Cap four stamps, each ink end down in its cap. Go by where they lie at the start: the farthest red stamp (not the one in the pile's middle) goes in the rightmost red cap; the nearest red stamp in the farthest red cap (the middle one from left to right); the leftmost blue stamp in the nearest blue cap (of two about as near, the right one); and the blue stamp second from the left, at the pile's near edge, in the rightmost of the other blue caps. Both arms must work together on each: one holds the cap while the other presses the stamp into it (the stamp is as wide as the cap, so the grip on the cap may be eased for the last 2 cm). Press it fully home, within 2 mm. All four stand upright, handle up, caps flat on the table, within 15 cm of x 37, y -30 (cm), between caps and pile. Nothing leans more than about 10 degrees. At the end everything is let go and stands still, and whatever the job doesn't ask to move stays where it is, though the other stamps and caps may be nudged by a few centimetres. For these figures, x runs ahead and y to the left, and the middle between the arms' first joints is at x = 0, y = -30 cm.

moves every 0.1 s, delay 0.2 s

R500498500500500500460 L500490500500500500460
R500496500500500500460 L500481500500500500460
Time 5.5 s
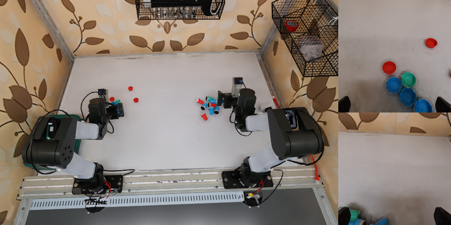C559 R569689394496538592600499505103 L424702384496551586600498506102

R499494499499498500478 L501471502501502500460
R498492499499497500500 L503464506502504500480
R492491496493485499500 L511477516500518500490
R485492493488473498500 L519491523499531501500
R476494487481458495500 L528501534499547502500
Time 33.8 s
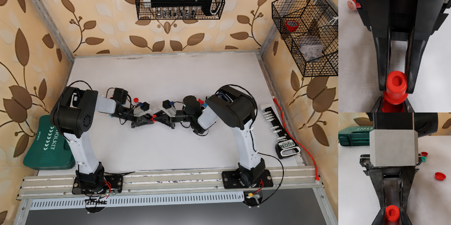C559 R478699362402518509509502600017 L480709365588547499500498400024

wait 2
R499500500
R498500500
R497499500
R496499500
R497500500
R498501500
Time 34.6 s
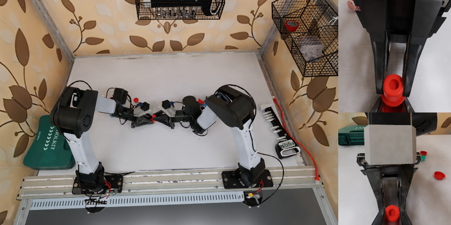C559 R478699363402518509509502600017 L480709365588547499500498400024

hold
R499502500
R499502500
R500502500
R500502500
R500502500
R500502500
R500503500
R500502500
R500502500
R500502500
R500502500
R500502499
R500503499 L501500500500500500514
R500503499 L500500500500500500513
R498503499 L500500500500500500508
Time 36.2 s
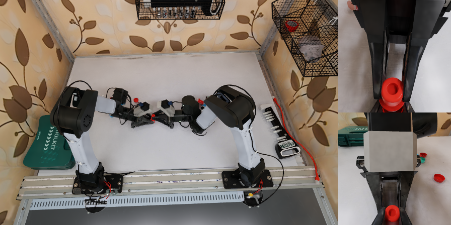C559 R477698363402518509509501600017 L480709365588547499500498400028

R497504499
R496504500
R497504500
R498503500
R499502500
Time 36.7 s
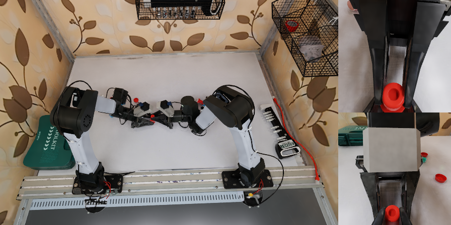C559 R476699363402518509509501600017 L480709365588547499500498400037

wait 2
R500502499
R500502499
R500502499
R500502499
R500502499
R501502499
R501502500
hold
R501502500
R500503499 L500499500
R500504500
R500507500 L500498500
R500509500 L500497500
R500510500 L500498500
R500511499
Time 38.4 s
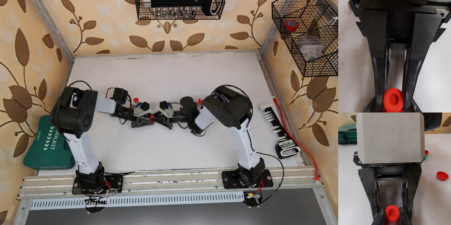C559 R476701363402519509509502600017 L480709365588547499500498400037

R501514499
R502516498
R502513498
R502512497497501498490
R503513497496501497490
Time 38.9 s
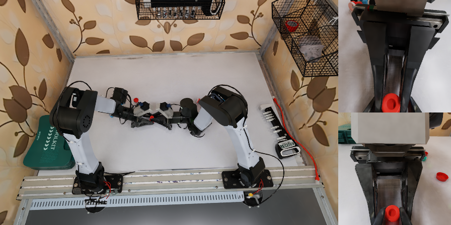C559 R475702363402515509509498600017 L480708365588547499500499400037

R503513497496501497490
R503508496496500497490
R503502496496500497490
R503501496496500497490
R503500496496500497490
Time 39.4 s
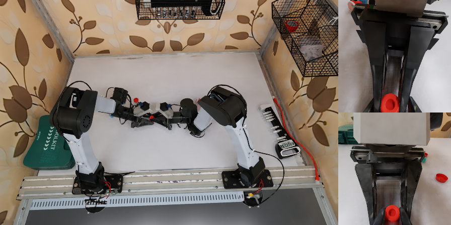C559 R475702363402515509509498600017 L480708365588547499500498400037

R503500497496500497490
R503500497496500497490
R503500497497500498490
R503500497497500498490
R503500497497501498490
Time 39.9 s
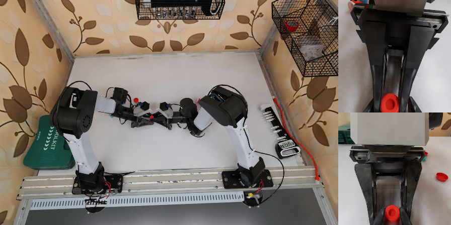C559 R475702363402516509509499600017 L480708365588547499500498400037

R503500497497501498490
R503500497497500498490
R503500497497500498490
R503499497497500498490
R503500497497501498490
R503500497497500498490
R503500497497500498490
R503500497497500498490
R503500497497500498515 L500500500500500500513
R503500497497501498515 L500500500500500500513
R507498499498500498512 L500493500500500500508
R510492502 L500486500
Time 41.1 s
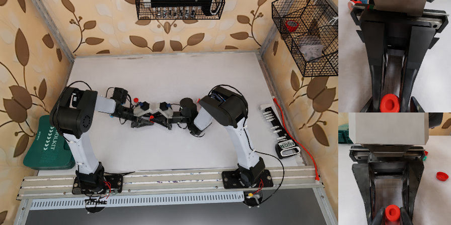C559 R475704363402519509509502600030 L480708365588547499500498400049

R519482502 L495471500
R527473500 L490460500
R527461499503499503500 L482461498
R521453498504498503500 L474469497
R513460498503498501500 L477485495496501501500
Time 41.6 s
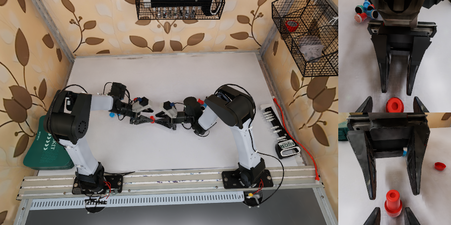C559 R483699363403521510512504599030 L478696367588547501500502400049

R510471498501498498500 L483495494495502501500
R522488507497502483517 L484500511496504501494
R536500516494505470517 L481502531497504500494
R555502529492509455510 L473506553497504500500
R567509533488512444500 L468510559496505500500
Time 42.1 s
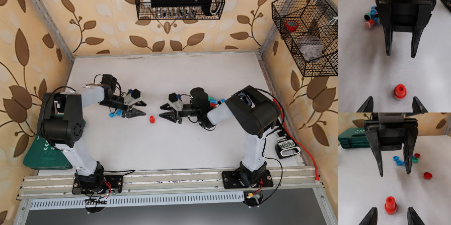C559 R490685368407533514515501599047 L470689377588547501500503400044

R579523529480513434500 L470513549494506500500
R592531525474515426500 L474515536493506500500
R600530523470515423500 L482526511491505499500
R607532520466515421500 L487535497491504500500
R599537507467513432500 L491537488491503500500
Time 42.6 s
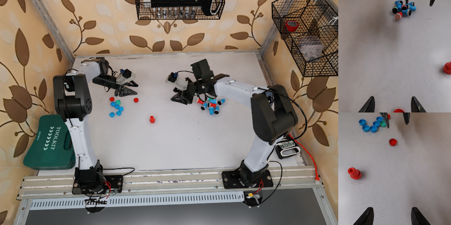C559 R508683388446581523532495595047 L459692399588548499496506400044

R587537494470510444500 L493534491493502500500
R566540481476505462500 L494526492494501500500
R545539480484502478500 L494520493494500500500
R527528486491500488500 L495517493495500500500
R515521493495499494500 L495516493494500500500
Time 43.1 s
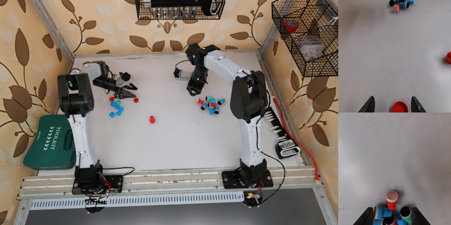C559 R531693392496600505541497591047 L458698398588547496494503400044

R507513499497499497500 L496516493494500500500
R505510500 L496516493494500500500
R504510500 L496516493494500500500
R503510500 L496516493494500500500
R503510500 L496516493494500500500
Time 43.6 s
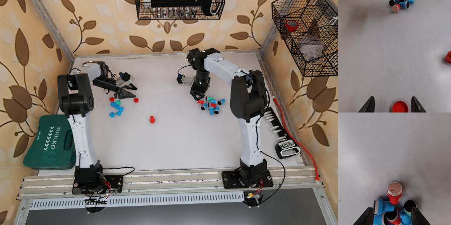C559 R533696390500600502540498591047 L458698399588547496494504400044

R503510500 L496516493494500500500
R503510500 L496516493494500500500
R503510500 L496514493494500500500
R503508500 L497509494495500500500
R502505500 L499504495
L500502496
L500501497
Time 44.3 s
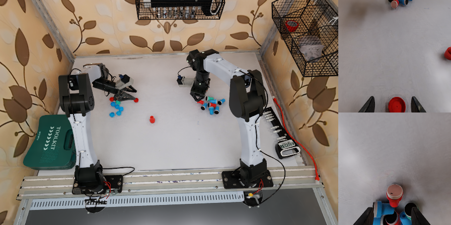C559 R534698390501600500540499592047 L457701397588547495494500400044

L500502497
L500502497
L500502497
L500502497
L500502497
L500502497
L500502497
L500502497
L500501498
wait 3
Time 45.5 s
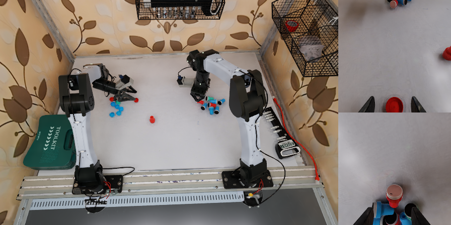C559 R534699390501600500540499592047 L457701397588546494494498400044

R501502501 L500503499
R500504501 L499506499
R500510501500501500500 L498512499
R501516502 L498517500
R501521502 L498521501
R500522503 L498522503503500501500
R500521504 L499519505504500501500
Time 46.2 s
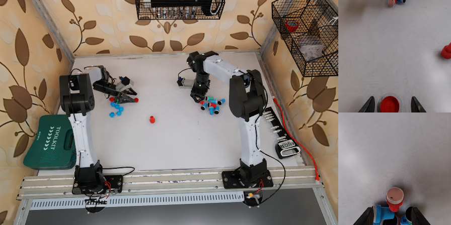C559 R534702390502600500540500592047 L457706395589546492494495400044

R499520504 L499517506505500501500
R499518504 L499509506505500501500
R499516504 L498503506504500501500
R499507505 L498502505503500502500
R500504503 L498501504503500502500
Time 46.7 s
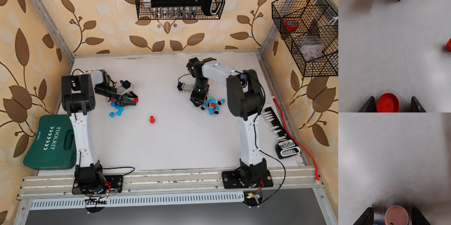C559 R535709389502600499540500592047 L457710395589545493494496400044

R500503503 L498501505503500502500
R500502503 L498501504503500502500
R500502503 L498501504503500502500
R500502503 L498501505503500502500
R499503504 L498501504503500502500
R499502504 L498501505503500502500
R499502504 L498501504503500502500
R500502503 L498501504503500502500
R500502503 L498501505503500502500
R500502503 L498501505503500502500
R499502503 L498501504503500502500
R500502503 L498501505503500502500
R499502503 L498501504503500502500
R499502503 L498501505503500502500
R499502503 L498501504503500502500
R500503503501501501479 L498501504503500502482
R499503503501501501479 L498501504503500502482
R500503502500501500482 L498501504503500502483
R500504499499501500493 L498501504503500502492
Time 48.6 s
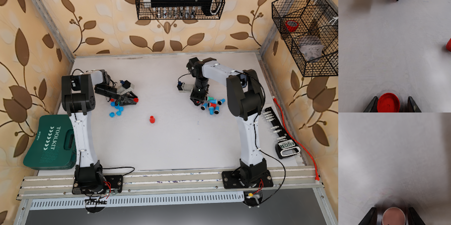C559 R534709391501600501540499591027 L457710395589545493494496400026

R500504499499501500492 L498500504502500502495
R500504499499501500492 L498499504502500502495
R500499499499501500493 L498484504502500502495
R500494499 L498469504502500502505
R500476499 L500458503502500502500
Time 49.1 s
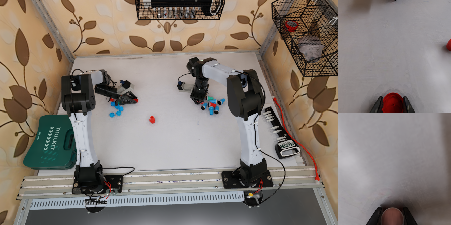C559 R534709391501600501540499591025 L457710395589545493494497400024

R500458500 L502448503
R500450499 L521455499502498500500
R502449495 L540468495501497500500
R503464490497510499490 L560489491500496499500
R504474489497519499490 L574504493501496499500
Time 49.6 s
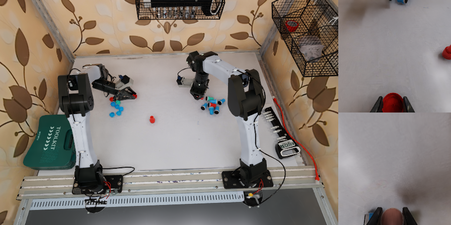C559 R533700393500600503541497591025 L458700395588548495496497400024

R504481491498537499490 L557511502503495498500
R503483495499551500490 L535510513506494497500
R502483498500562500490 L514504521508494497500
R501484500501568500490 L505504520507495498500
R501486500501571500490 L503507513505498498500
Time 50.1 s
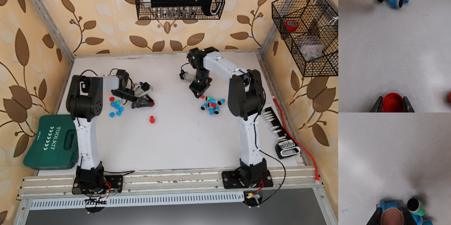C559 R533696392502600500579499562025 L479708391587548496498495400024

R501488500500572500490 L503513508503499499500
R501489501500573500490 L502513505
R501489501500574500490 L502509503
R501492501500574500490 L501505502
R501494499499574500490 L501503501
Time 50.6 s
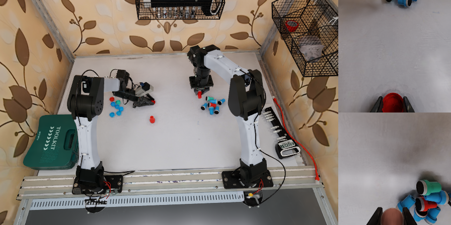C559 R533695394501600500598499482025 L479710393588547498499499400024

R500495500499574500490 L501501501
R501495501499575500490 L501499501
R501504501499573500490
R501513500499571500490
R501522499499557500490
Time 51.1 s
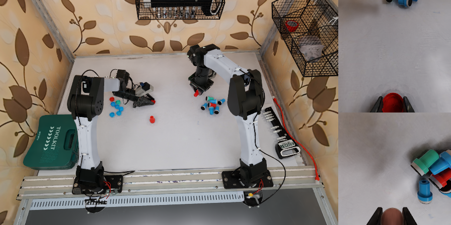C559 R532695396501600499557499418025 L479710393588547498499499400024

R501529499499543500490
R501526500500527500490
R500521502501516500490
R500516503501509500490
R500515503501505500490
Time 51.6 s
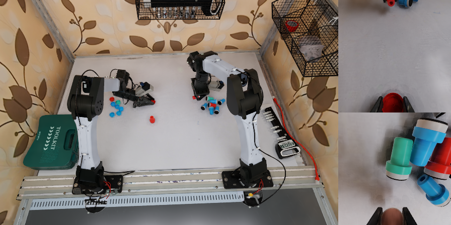C559 R533706396500600498510498400025 L479710393588547498499498400024

R500512501500503500490
R501509499
R501504499
R501504499
R501504499
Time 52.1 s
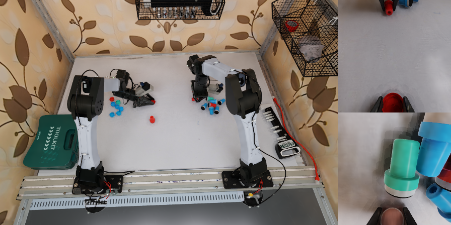C559 R533709397500600499507499400025 L479710393588547498499498400024

R501504499
R501504499
R501504499
R501504499
R501504499
R501504499
R501504499
R501504498
R501504499
R501504498
R501501498499501499517
R501498498499501499517
R501495499500500499513
R501492501
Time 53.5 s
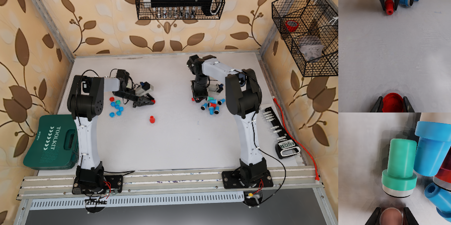C559 R533709397499600498506498400040 L479710393588548499499498400024

R501484500
R502476499
R502458499
R502444497
R503447495499493499500
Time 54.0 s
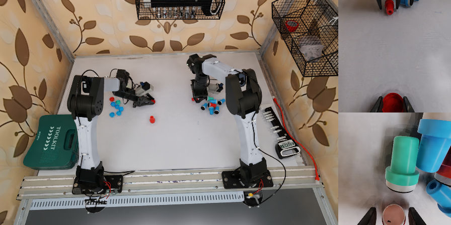C559 R532704399499600500506500400040 L479710393588548499500498400024

R504458490498485499500
R505473487496468500500
R503480487496453502500
R501481492496440504500
R500484493496433505500
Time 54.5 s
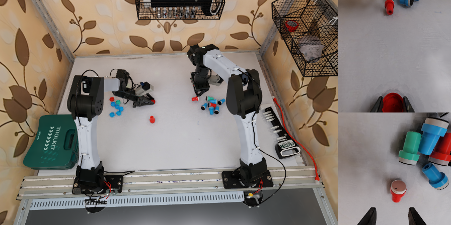C559 R532695398497600498534499406040 L479710393588548499500498400024

R499488493495429504500
R499492490493427503500
R499493489494426501500
R500492489496426499500
R501490488499426499500
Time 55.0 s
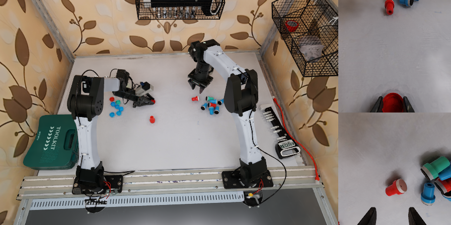C559 R531694399496600493588500452040 L479710393588548499500498400024

R501489490501425498500
R499489492501424498500
R499489493500424498500
R499489494499425498500
R500489495498425498500
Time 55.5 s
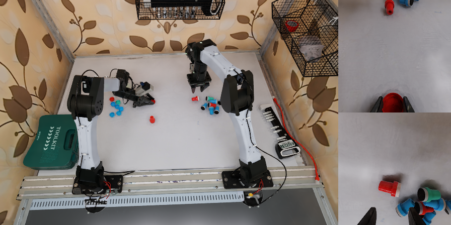C559 R531695396504600493590499544040 L479710393588548499500498400024

R499489496497425495500
R499489496496425492500
R497495495494432487500
R498502494494439482500
R498510493494456482500
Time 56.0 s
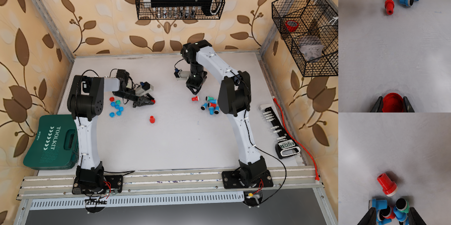C559 R531695396515599499527497596040 L479710393588548499500498400024

R499516492496471483500
R501512494497484489500
R503507496498491493500
R503498499500495496500
R502495499500496498500
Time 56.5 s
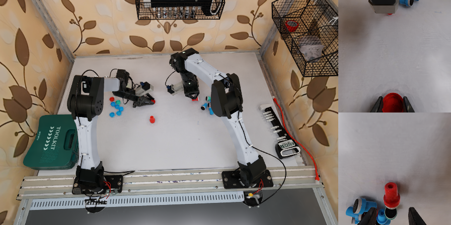C559 R530701395529596502497499600040 L479710393588548499500498400024

R502494497499497498500
R501493496499497498500
R501493496
R501493496
R501493496
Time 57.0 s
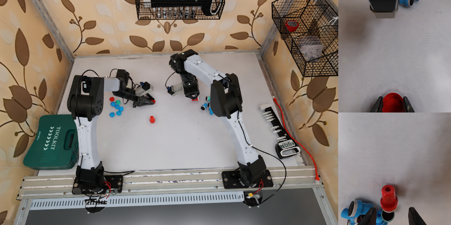C559 R530701395530595503496498600040 L479710393588548499500498400024

R501493496
R501493496
R500493496
R500493495
R500494496
R499494497
